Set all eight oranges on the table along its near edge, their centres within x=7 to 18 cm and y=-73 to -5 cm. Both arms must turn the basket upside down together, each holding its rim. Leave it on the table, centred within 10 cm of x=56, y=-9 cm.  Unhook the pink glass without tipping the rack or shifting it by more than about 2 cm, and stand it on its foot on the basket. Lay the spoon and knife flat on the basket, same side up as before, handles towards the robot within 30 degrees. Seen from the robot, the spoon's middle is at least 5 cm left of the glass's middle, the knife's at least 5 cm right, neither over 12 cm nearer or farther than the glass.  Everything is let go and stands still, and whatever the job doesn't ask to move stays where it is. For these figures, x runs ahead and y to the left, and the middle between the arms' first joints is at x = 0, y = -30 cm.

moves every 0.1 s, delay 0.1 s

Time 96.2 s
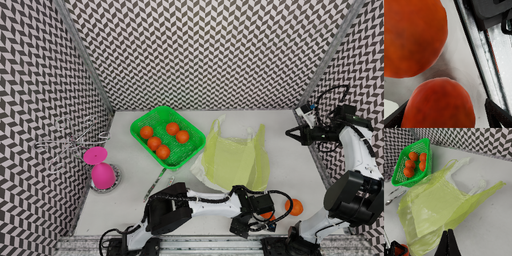C551 R596663373433557547572535560000 L551717304521598505462513408091

L481401496500500496500
L467412508499493498500
L455427521497487499500
L443455543494477500500
L440473559493470498500
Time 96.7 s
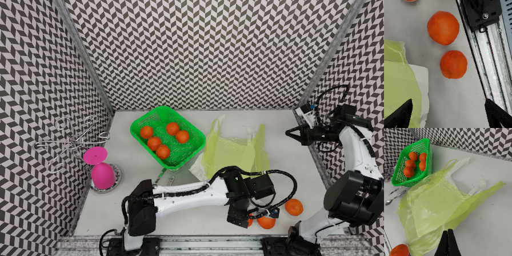C551 R596663373433557547572535560000 L544686309527596507471515406091

L442485565492466496500
L444492563491466495500
L450491561492467493500
L452490561493467491500
L454488561494467491500
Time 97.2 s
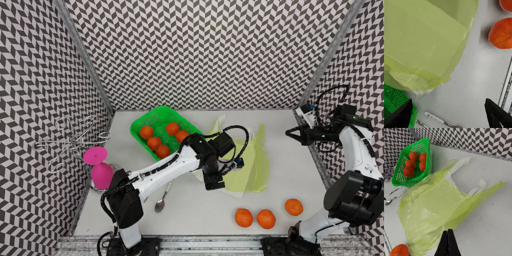C551 R596663373433557547572535560000 L520684339525596511518506402091

L455487562494466490500
L458487564495467490500
L460488567495467490500
L460491567493467491500
L458493565492466492500
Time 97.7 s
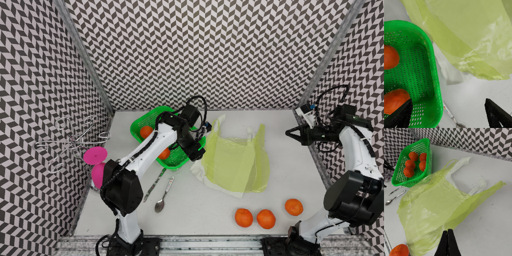C551 R596663373433557547572535560000 L497682371528594518566495425091

L458492564492466492500
L457493562492465492500
L457499558492466492500
L458507554491467492500
L464519542491471491500
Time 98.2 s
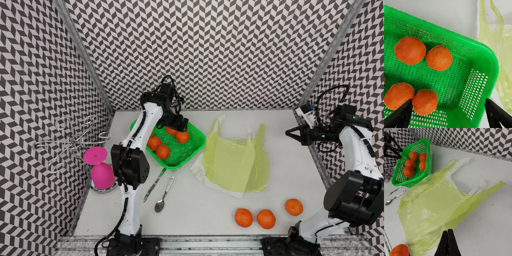C551 R596663373433557547572535560000 L478682401526593526592484463091

L470527533492475490500
L475533525493478490500
L478531531497479490500
L487518525500485492500
L496506517502491495500
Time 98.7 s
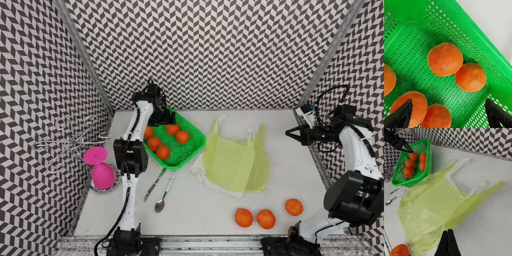C551 R596663373433557547572535560000 L466698413527593524596473495091

L503493509503496497500
L505487507504499497500
L504488505504500498500
L504491504503500498500
L504493502
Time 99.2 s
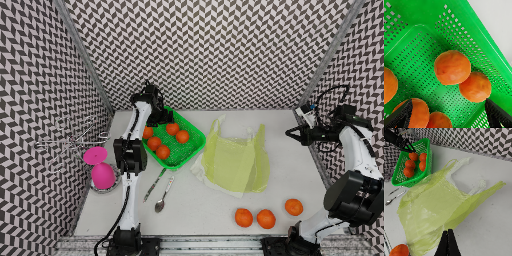C551 R596663373433557547572535560000 L465697415528592526596471498091

L504493502
L504493501
L504493501
L504493501
L504494501
L504493501
L503494501
L503494501
L504494501
L508506504
L512519507
L515531510
L517533512
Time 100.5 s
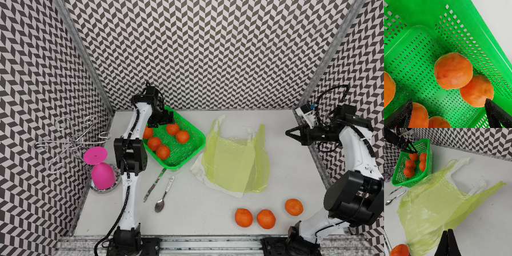C551 R596663373433557547572535560000 L466703416528592526596471499091

L515523513503501500500
L513521512503501500500
L510518511
L509518509
L508518507
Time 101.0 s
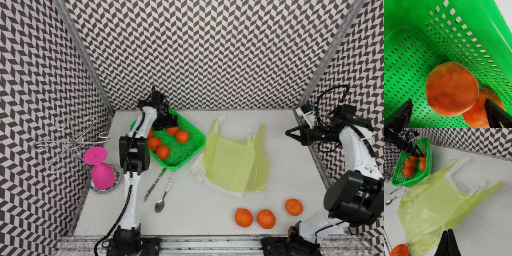C551 R596663373433557547572535560000 L470711420529591528595470497091

L508516505
L507513505
L506512504
L506511504
L506510504
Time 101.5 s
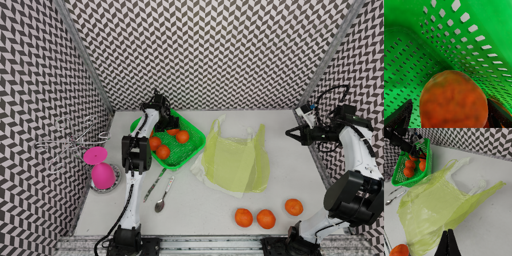C551 R596663373433557547572535560000 L471716421530591528595470498091

L506510504
L505509502
L504505502
L504501502
L504501502
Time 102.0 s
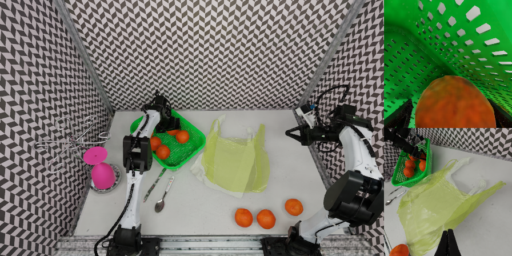C551 R596663373433557547572535560000 L472719422530592527595470498091

L504501502
L503501502
L503501502
L503501502
L503501502
L503501502
L503500502
L502499502
L501497502
L500496502
L500496502
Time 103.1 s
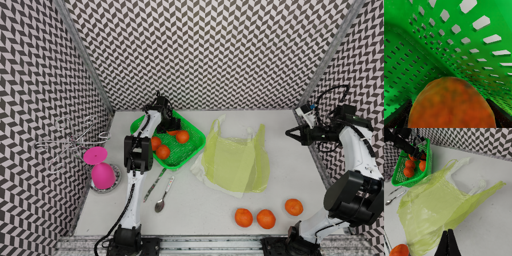C551 R596663373433557547572535560000 L473719421529592527595470497091

L500497502501500500495
L500497502501500500495
L500496502501500500490
L500496502501500500490
L500496502501500500490
L500497502501500500490
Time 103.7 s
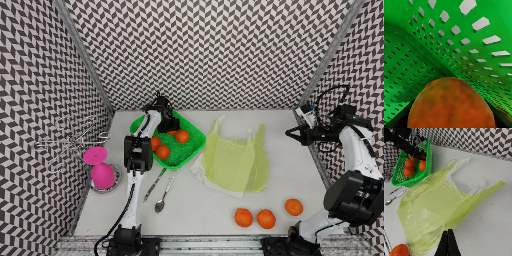C551 R596663373433557547572535560000 L473719421529592527595470497078

L500497502501500500490
L500497501501500500490
L500497501501500500490
L500497501501500500490
L500497501500500500490
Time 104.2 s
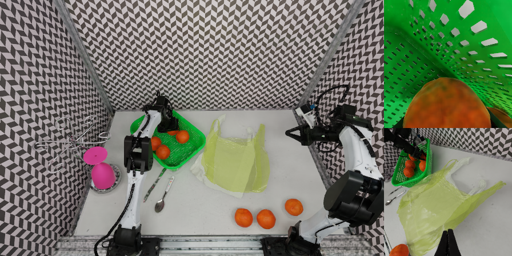C551 R596663373433557547572535560000 L473719422529592527596471497063

L500497501500500500495
L500498501500500500495
L500499499500500500495
L499499498499500500505
L499500498
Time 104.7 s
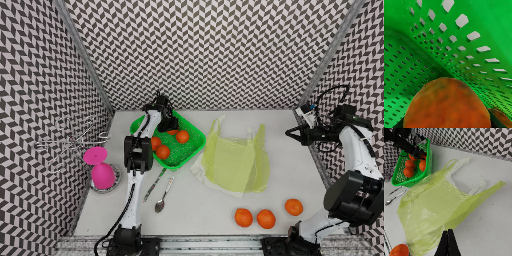C551 R596663373433557547572535560000 L473719422529591528596471497063

L499500498
L499499498
L499499498
L500500498
L499499498
L499500498
L499500498
L499500498
L499499498
L499500498
L494484493
L490468488
L485453484
L484436482
L484422480504501500500
L487416478505501500500
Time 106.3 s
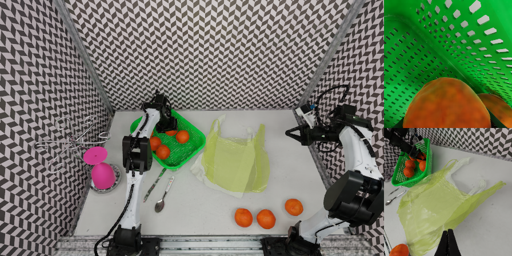C551 R596663373433557547572535560000 L471714418528593524596471498063

L500419468503504501500
L510425459501505503500
L520438445499508504500
L530447434499511505500
L537463424499515505500
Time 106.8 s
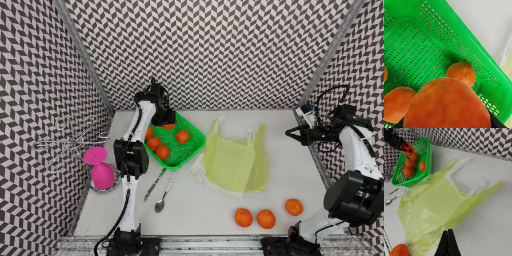C551 R596663373433557547572535560000 L475688404527593524596474492063

L537476422500517506500
L536487425501517506500
L536490430503517505500
L536491432504517504500
L535490432504517503500
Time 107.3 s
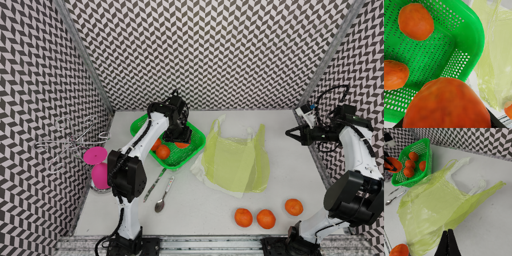C551 R596663373433557547572535560000 L493685371525596513593480469063

L533490432504516503500
L531491432504516503500
L528493431504518504500
L525494431504519504500
L523496432504520504500
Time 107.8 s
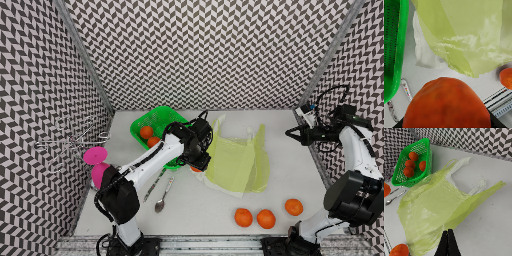C551 R596663373433557547572535560000 L508684345523597508582485445063

L521496432504520504500
L520497432504520504500
L519498432504520504500
L517505436503519504500
L516512441503518504500
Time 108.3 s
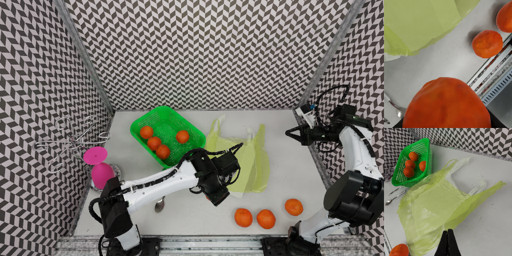C551 R596663373433557547572535560000 L522685315521598504560491420063

L511527464503511503500
L509540484502504502500
L507552501
L509554507502497500500
L512552508502498498500
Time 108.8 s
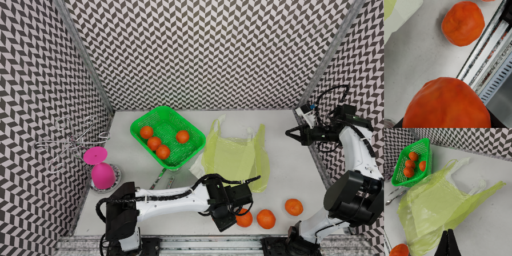C551 R596663373433557547572535560000 L526699301516599502548494412063

L514550508502498497500
L514542508502498496500
L511534508502498496500
L509525507502499496500
L507521507502499497500
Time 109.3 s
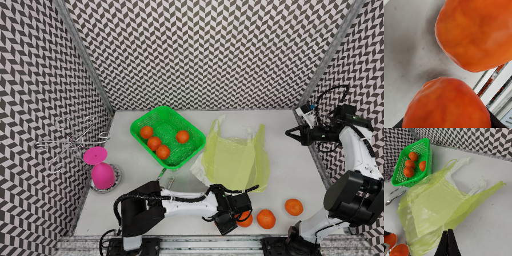C551 R596663373433557547572535560000 L531718302516599503548495413063

L503514506
L499508505
L497505505
L495505504
L493505504
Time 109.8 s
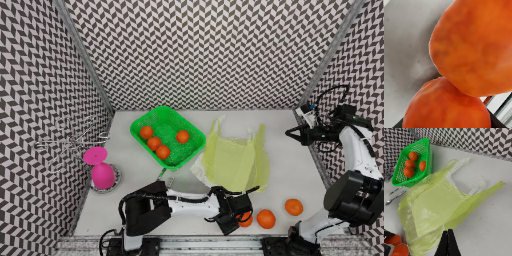C551 R596663373433557547572535560000 L534721303520598504548494413063

L492505503
L492505503
L492505503
L491505503
L492505503
L492505503
L491505503
L491505503
L491505503500499503526
L491504503500499503526
L491503503500499503516
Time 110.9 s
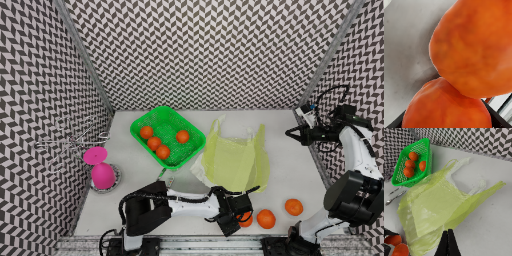C551 R596663373433557547572535560000 L534721303520598504548494413088

L492501503
L489487503
L486473502
L483451501
L484431501
